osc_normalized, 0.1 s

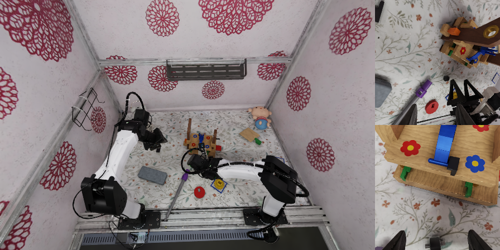R 278 -18 83, 69 3 -73, 6 -100 2, 63. L 310 189 223, 26 -46 -85, 29 -80 52, 41. Camera -133 65 891, 64 -1 -77, -3 -100 -1

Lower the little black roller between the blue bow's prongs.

[-0.028, -0.004, -0.019, 0.000, -0.002, 0.024, -0.28, 0.000, 0.000, 0.000, 0.000, 0.000, 0.000, 0.18]
